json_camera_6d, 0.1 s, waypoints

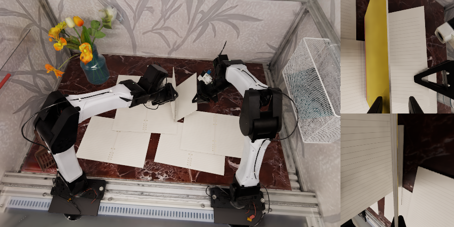R 107 -57 918, -63 41 66, 78 36 51, 2. L 12 -75 876, 55 -2 83, 81 -23 -54, 31. Camera 860, 2 -53 -85
{"right": {"position": [0.107, -0.057, 0.918], "rotation": [0.031, -0.837, 0.547, 0.778, 0.364, 0.512], "gripper": 0.002}, "left": {"position": [0.012, -0.075, 0.876], "rotation": [-0.205, -0.972, 0.114, 0.809, -0.233, -0.540], "gripper": 0.031}}

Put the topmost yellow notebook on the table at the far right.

{"right": {"position": [0.107, -0.057, 0.918], "rotation": [0.028, -0.837, 0.546, 0.779, 0.360, 0.513], "gripper": 0.000}, "left": {"position": [0.037, -0.072, 0.881], "rotation": [-0.221, -0.968, 0.119, 0.841, -0.251, -0.479], "gripper": 0.035}}
